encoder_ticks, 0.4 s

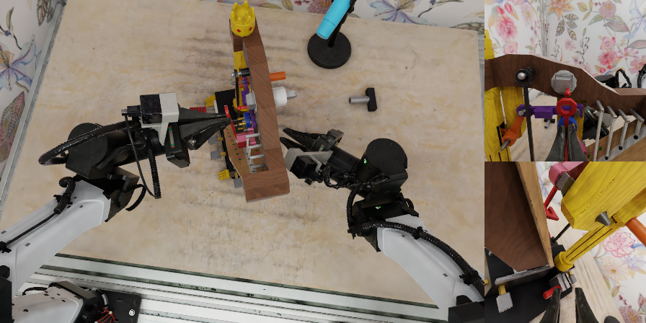R joints 19 99 42 42 -42 -49, 377 -55 156, 46 87 -19, 74 -26 62, 15. L joints -17 92 42 66 52 -14, 345 58 284, 33 -93 17, -94 -33 1, 3. Camera 159 1 764, 25 4 -97, 13 -99 -1
2262,3172,2527,2523,1570,1488,15,1859,3091,2525,2798,2643,1888,3

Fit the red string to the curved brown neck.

2262,3172,2527,2523,1570,1488,15,1857,3094,2534,2793,2644,1890,0
